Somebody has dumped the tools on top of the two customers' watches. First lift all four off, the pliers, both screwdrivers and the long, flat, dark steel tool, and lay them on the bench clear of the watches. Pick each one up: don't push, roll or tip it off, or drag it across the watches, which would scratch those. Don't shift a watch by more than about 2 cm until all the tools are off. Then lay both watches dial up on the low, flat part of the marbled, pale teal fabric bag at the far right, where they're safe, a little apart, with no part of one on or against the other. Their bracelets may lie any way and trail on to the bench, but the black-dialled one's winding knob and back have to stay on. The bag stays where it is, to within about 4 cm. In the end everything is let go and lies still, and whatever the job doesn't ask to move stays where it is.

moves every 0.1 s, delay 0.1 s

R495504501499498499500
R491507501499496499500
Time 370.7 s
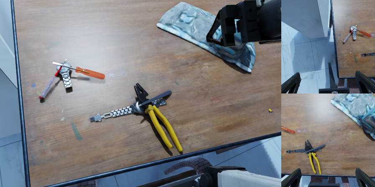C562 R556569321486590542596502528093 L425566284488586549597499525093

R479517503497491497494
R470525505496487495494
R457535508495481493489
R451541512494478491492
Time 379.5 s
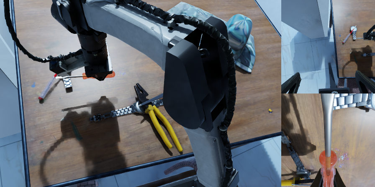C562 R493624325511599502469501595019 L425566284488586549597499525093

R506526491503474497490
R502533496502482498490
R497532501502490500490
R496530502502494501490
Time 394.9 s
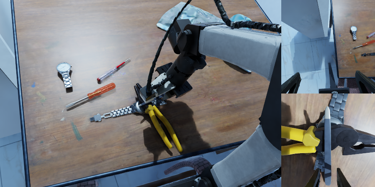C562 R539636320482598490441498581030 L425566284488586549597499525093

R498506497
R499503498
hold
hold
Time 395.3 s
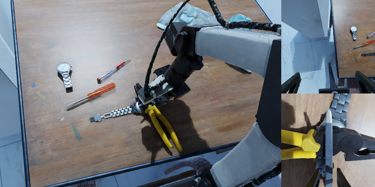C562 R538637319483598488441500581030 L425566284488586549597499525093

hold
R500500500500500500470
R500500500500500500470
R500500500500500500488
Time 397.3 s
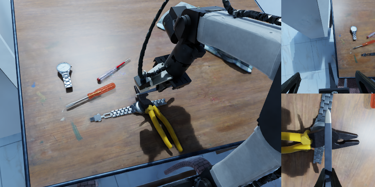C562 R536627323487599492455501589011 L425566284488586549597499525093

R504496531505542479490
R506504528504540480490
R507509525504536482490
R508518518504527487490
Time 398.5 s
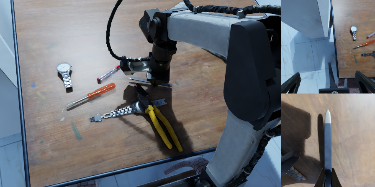C562 R535639332509599496507503600011 L425566284488586549597499525093

R503500505503500498522
R503500505502500498518
R503500504
R502500503
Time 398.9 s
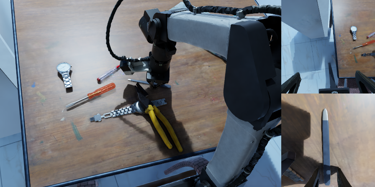C562 R535639332511599498507502600032 L425566284488586549597499525093

R501500502
hold
hold
hold
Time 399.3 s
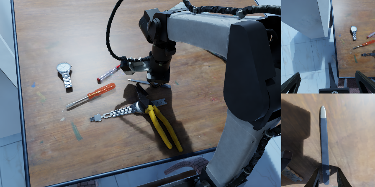C562 R536639333511599498507501600032 L425566284488586549597499525093

hold
hold
hold
hold
R500499501
R500499501
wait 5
R500493500
R499486500
R500472499
R501461497
R502457488499503501500
R503455480499507502500
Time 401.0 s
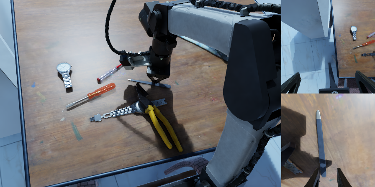C562 R535633335511599499507501600032 L425566284488586549597499525093

R505465457496518504500
R505476440494527507500
R505488425492535508500
R503495421491539509500
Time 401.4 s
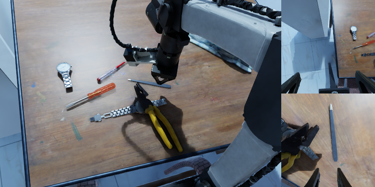C562 R537624324507600496523502597032 L425566284488586549597499525093

R499500434492541510515
R496503447492543511515
R495506465494539510520
R494507477495535510512
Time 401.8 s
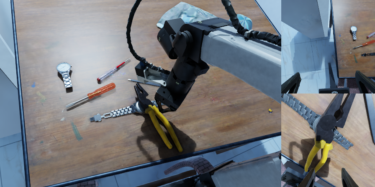C562 R538624303497599487557513582048 L425566284488586549597499525093

R494505487497526508511
R495503492498520507505
R495501496500513505500
R497500497501508504500
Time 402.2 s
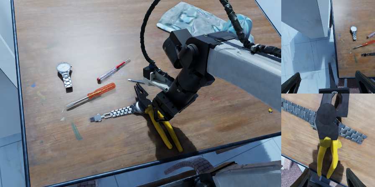C562 R537626299488598485574519565062 L425566284488586549597499525093

R498499497501505503500
R499499497501503502500
R499499497
R500499497
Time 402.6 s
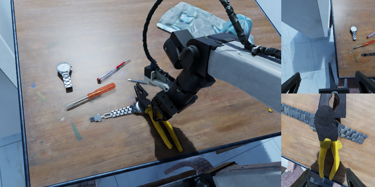C562 R536626299486598485577520561062 L425566284488586549597499525093

R500499497
hold
hold
hold
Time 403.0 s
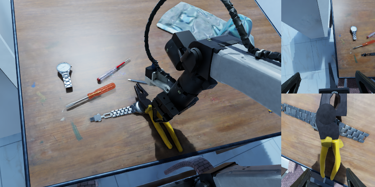C562 R536626298484598486577521560062 L425566284488586549597499525093

hold
R500507500
R500514499
R499519499
R498519500
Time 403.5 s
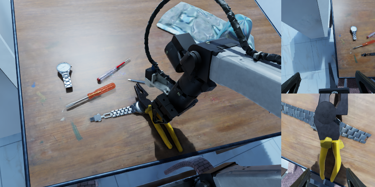C562 R536628297484598486577521560062 L425566284488586549597499525093

R497518502
R497516502
R497514502
R498512501
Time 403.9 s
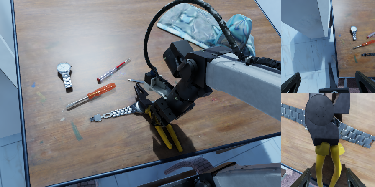C562 R536632297484598487578521560062 L425566284488586549597499525093

R498512501
R498513499
R497512499
R497509499
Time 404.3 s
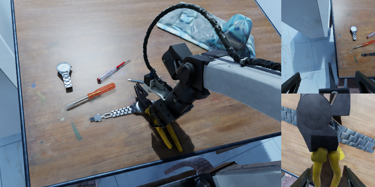C562 R536635297484598487578521559062 L425566284488586549597499525093

R497506500
R498504499
R498504498
R498504498
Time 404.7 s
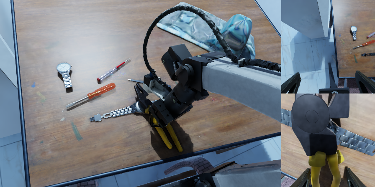C562 R536636298483598488578520559062 L425566284488586549597499525093

R498504498
R499503498
hold
hold
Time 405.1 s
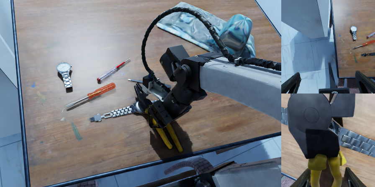C562 R535637297484598486578521559062 L425566284488586549597499525093

hold
R499500500500500500460
R500500500500500500460
R500500501500500500460
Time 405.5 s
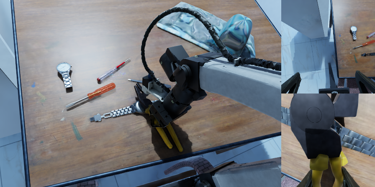C562 R535637297484598486578521559048 L425566284488586549597499525093

R500500501500500500460
R500500501500500500460
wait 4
R500495501
R500491501
R500479501
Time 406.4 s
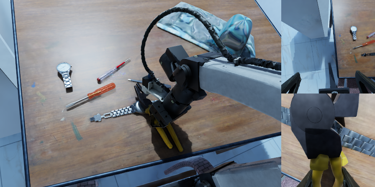C562 R535637297484598486578521559048 L425566284488586549597499525093

R500467501
R496462499503495500490
R493462495505490499490
R487471486507479496490
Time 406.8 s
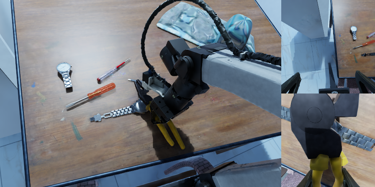C562 R534631298485598486577521561048 L425566284488586549597499525093

R482481481508471494490
R480488480510466493490
R479490483511464493490
R479490487513464494490
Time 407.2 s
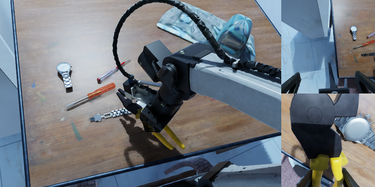C562 R527628290496599488552512585048 L425566284488586549597499525093

R478490489514463494490
R477491490514463495490
R476491491514463495490
R479499495513468495490
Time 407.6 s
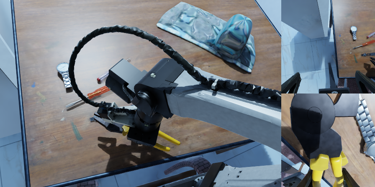C562 R521628284505600496519502598048 L425566284488586549597499525093

R481506498512473496490
R487515503510482498490
R492522506508489500490
R498522507506495501490
